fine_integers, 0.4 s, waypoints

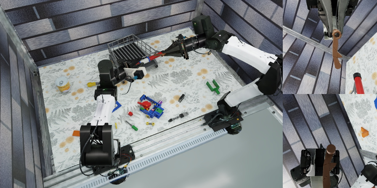R 253 -60 323, 26 90 -34, -42 -21 -88, 12. L 256 62 313, 30 -95 2, -44 -16 -89, 21. Camera -344 303 955, 55 -22 -81, -38 -92 0
25255,-6034,32336,-18200,5985,510,1205,25583,6244,31268,8076,-19513,21511,2098

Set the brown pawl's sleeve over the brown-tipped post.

24495,-4163,33706,-17545,5281,1552,0,25583,6244,31267,8076,-19513,21511,2188
